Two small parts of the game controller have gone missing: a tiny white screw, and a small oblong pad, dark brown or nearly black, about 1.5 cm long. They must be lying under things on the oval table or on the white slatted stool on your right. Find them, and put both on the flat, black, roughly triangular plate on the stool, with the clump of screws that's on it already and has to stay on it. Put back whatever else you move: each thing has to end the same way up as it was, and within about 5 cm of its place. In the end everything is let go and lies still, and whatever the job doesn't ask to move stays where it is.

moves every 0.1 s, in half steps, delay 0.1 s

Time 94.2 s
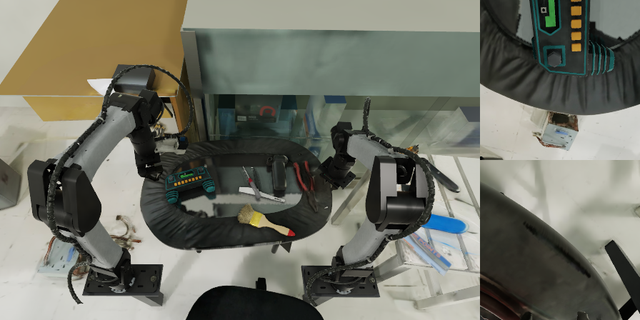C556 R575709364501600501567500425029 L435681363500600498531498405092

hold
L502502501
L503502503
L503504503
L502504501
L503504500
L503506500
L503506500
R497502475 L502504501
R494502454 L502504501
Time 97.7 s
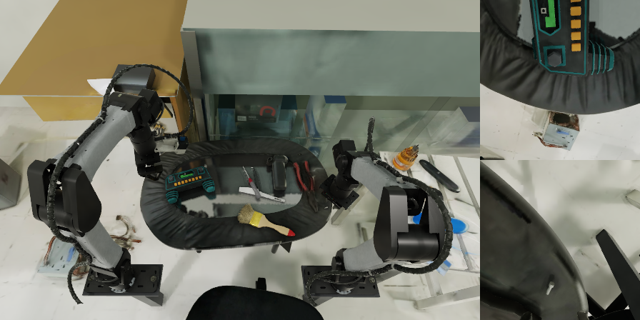C556 R574709348501600502566501425029 L435680363500600498530498405092

L500504500
hold
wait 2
R498508499497512500500
R498514499497526500500
R496518499497536500500
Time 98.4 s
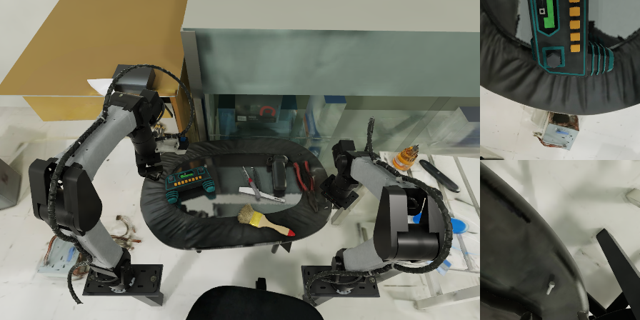C556 R573710348501600501564501423029 L435681363499600497530497405092

R496520502499542502500
R496520502500546500500
R495520503500548500500
R496520502500534500500
R497520503500522500500
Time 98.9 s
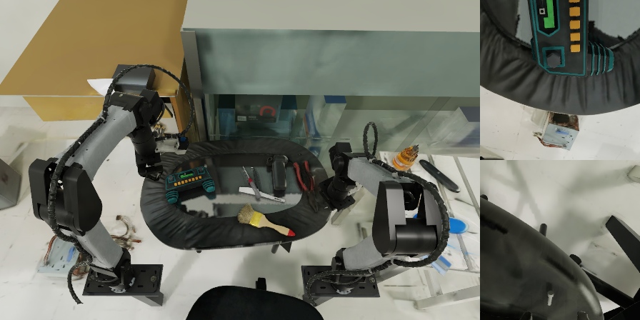C556 R573713348501600499544499410029 L435681363499600497530497405092

R500518503500512500500
R500520503502506501500
R499520502
R500518500
R500518503
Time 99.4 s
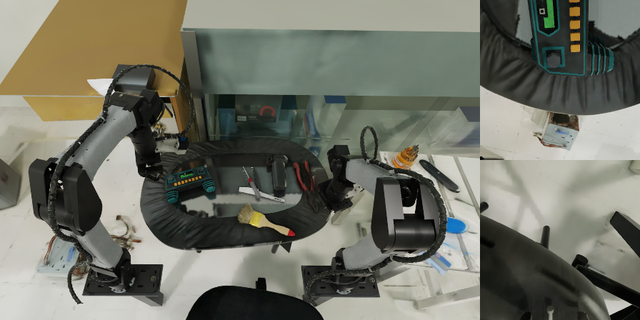C556 R573716347501600499538499407029 L435681363499600497530497405092

R500520503
R500520503
R500520500
R500500500
hold
R500498500
hold
R500498503503500500495
R500498503502500501495
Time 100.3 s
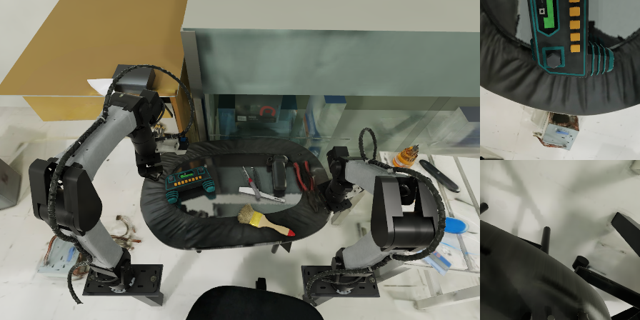C556 R573717348501600500538499407028 L435681363499600497530497405092

R500498503502500501494
R500498503502500501494
R500498503502500501494
R500498503502500501494
R500498503502500501494
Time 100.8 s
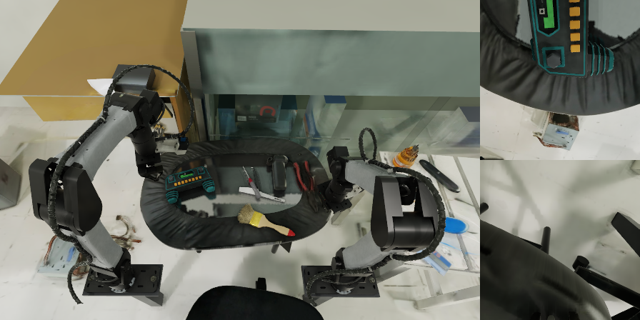C556 R573717348501600500538499407017 L435681363499600497530497405092

R500498503502500501494
R500498503502500501495
R497498503502500501495
R497498503501500498495
R497498503501500498495
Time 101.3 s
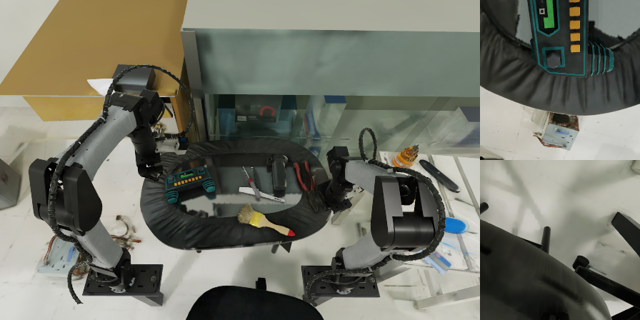C556 R573717348501600500538499407005 L435681363499600497530497405092

hold
hold
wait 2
R502488504501500498507
R503478503
R503460503
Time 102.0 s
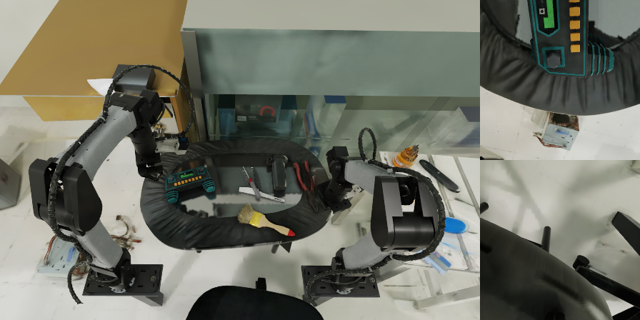C556 R572717348501600500537499407002 L435681363499600497530497405092

R503442503
R503452500
R503472493
R501490486
R503494487
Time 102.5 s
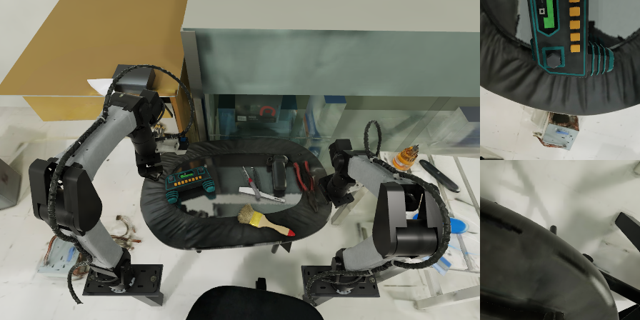C556 R572710349501600502537502407002 L435681363499600497530497405092

R502494491
R502494494
R503494497
R503494497
R503494497
R503494497
R503494497
R503494497
R501494498
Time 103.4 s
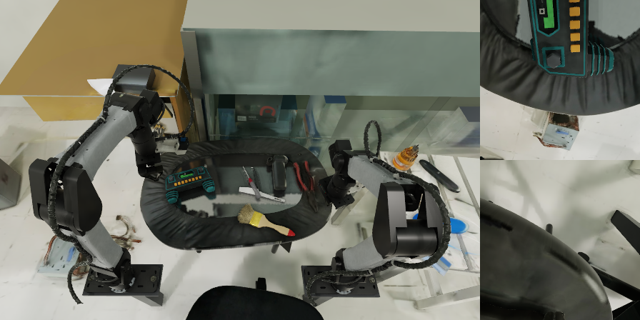C556 R572710348501600500537500407003 L435681363499600497530497405092

R502494501
R502496501
hold
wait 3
R502468501
R502440501
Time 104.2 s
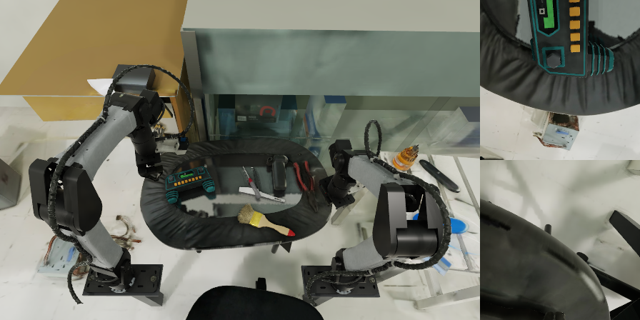C556 R573710348501600500537499407003 L435681363499600497530497405092

R502392501
R502362494
R515362481493500502500
R528376469487500500500
R563412461483510502500
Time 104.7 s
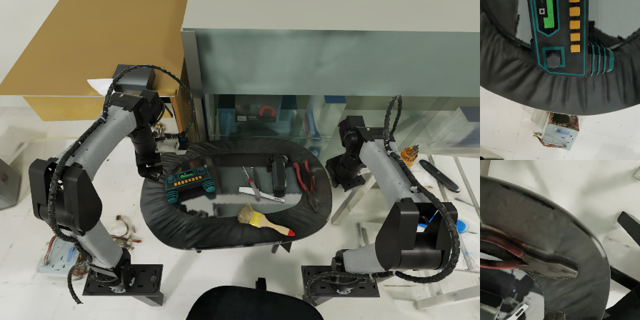C556 R573685353501600508537507407003 L435681363499600497530497405092

R591436463483518502500
R625466470485524503500
R639486478486522504500
R648500486488514506500
R647500493493506505500
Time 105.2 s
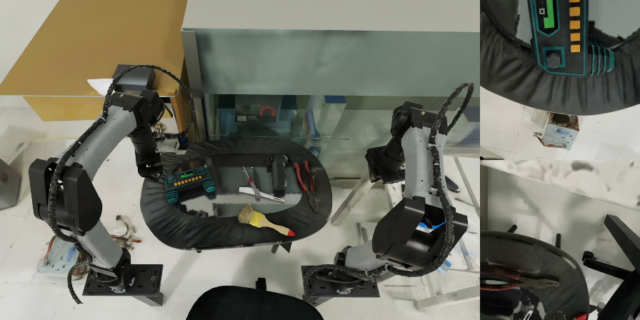C556 R597672348503600504516503401003 L435681363499600497530497405092

R632500499496498505500
R617500502499494504500
R587504504498490506500
R567506503498490506500
R536510503498490506500
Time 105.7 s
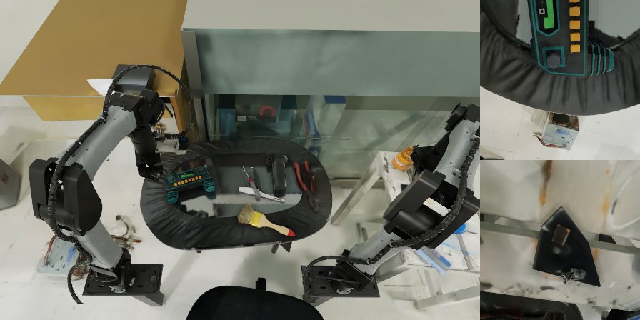C556 R623670347504600503509502400003 L435681363499600497530497405092

R516512503498492506500
R503514503498494506500
R502514504498496506500
R503514505498496506500
R503514505498496506500
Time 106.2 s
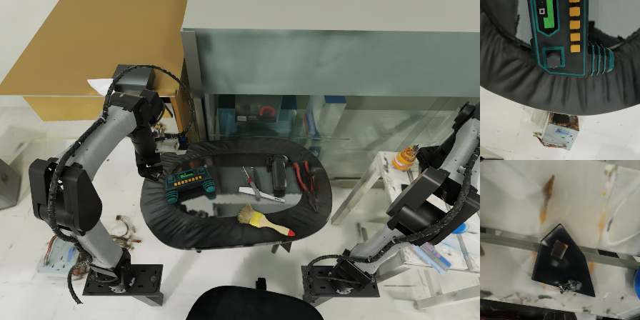C556 R626669347503600502511502401003 L435681363499600497530497405092

R505514507499496504500
R505514507501498506500
R505514507
R505514507
R505514507
R505514507
R505514507
R505514507
R505512507
R503508505
R503504505
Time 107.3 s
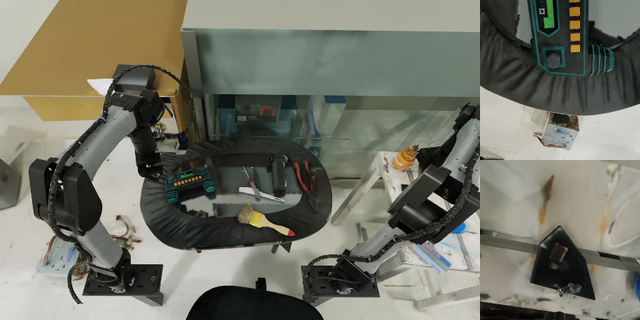C556 R626671347501600501512501401003 L435681363499600497530497405092

R502500504
R502500504
R502500504
R502500504
R502500504
R502500504
R502500504
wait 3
R502506501
R500512503
R499516502497502500500
R496522499
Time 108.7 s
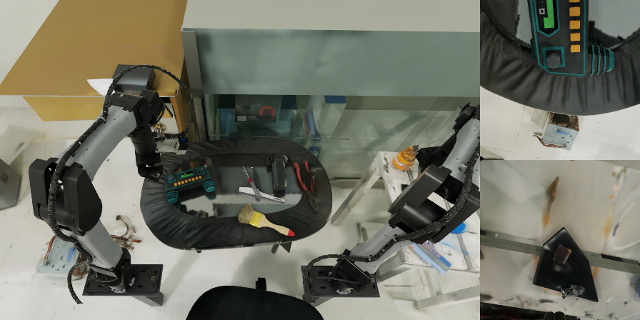C556 R626671348501600502512502401003 L435681363499600497530497405092

R493528497495502503500
R494530495495504503500
R495528496496504502500
R494528498496506502500
R494526498496506502500
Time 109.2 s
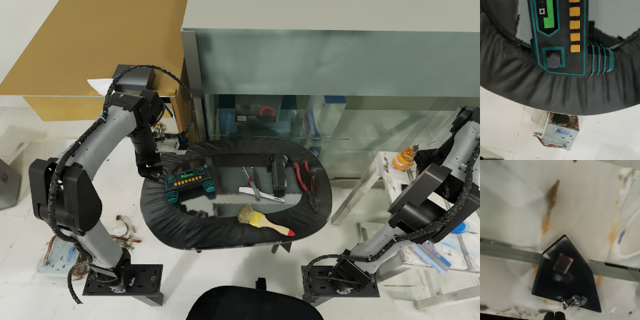C556 R626674348500600502512502401003 L435681363499600497530497405092

R493524497496506502500
R491526498496506502500
R491526498496506502500
R491526498
R491526498
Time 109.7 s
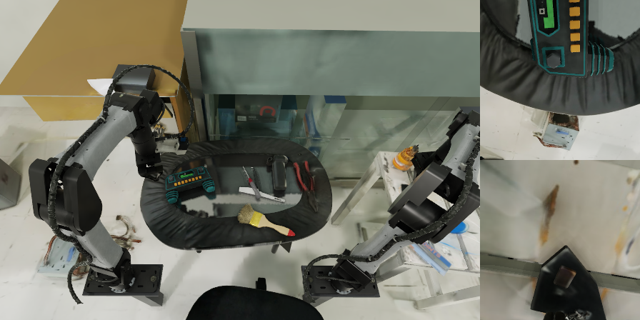C556 R627678348500600502510502401003 L435681363499600497530497405092

R491524498
R491522498
R493522497
R493522497
R491522495
